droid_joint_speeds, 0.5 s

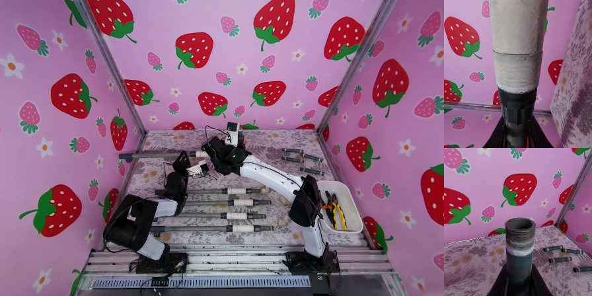R joints 54 117 113 -41 75 36, 417 -23 301, 88 -43 -18, -41 -90 14, 21. L joints -18 88 24 69 -17 89, 406 228 202, 100 -1 6, 6 -5 -100, 22. Camera -133 45 894, 64 1 -77, -1 -100 -2

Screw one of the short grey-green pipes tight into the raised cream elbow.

[0.00, 0.01, 0.04, -0.06, 0.00, 0.02, 0.55, 0.00, -0.01, 0.00, -0.01, 0.01, 0.01, 1.00]
